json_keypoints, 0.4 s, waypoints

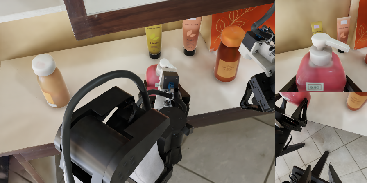R 211 -224 158, 29 35 -89, 23 -93 -29, 27. L 350 -78 83, 97 -20 -12, -21 -97 -14, 68. Camera -114 33 759, 56 -7 -82, -22 -97 -7
{"right": {"points": [175.9, -266.1, 265.1, 205.8, -202.4, 165.0, 216.7, -246.1, 151.5]}, "left": {"points": [232.8, -54.6, 96.9, 340.2, -120.8, 76.8, 359.0, -36.0, 89.2]}}

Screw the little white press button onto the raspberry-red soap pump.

{"right": {"points": [175.7, -265.7, 263.2, 205.6, -202.1, 163.1, 216.4, -245.4, 149.7]}, "left": {"points": [266.8, -64.2, 74.3, 385.7, -88.7, 59.0, 386.1, -40.9, 60.7]}}
